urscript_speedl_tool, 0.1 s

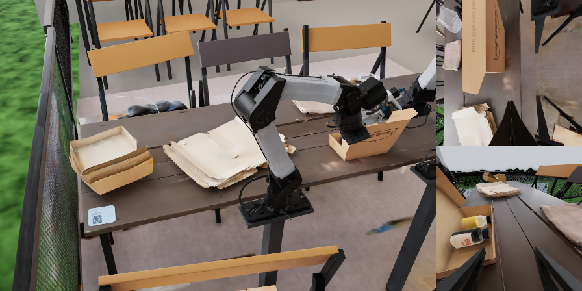R 591 770 1272, -97 24 -6, -6 1 100, 79. L 408 664 989, 32 83 47, 28 39 -88, 0. Camera 831, 0 57 82, 100 0 0

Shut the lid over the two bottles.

speedl(in_tool([-0.003, -0.002, 0.005, 0.00, -0.03, 0.01]), a=5) # right
rq_move(39) # right
speedl(in_tool([0.113, 0.048, 0.160, -0.06, 0.04, 0.17]), a=5) # left
rq_move(255) # left
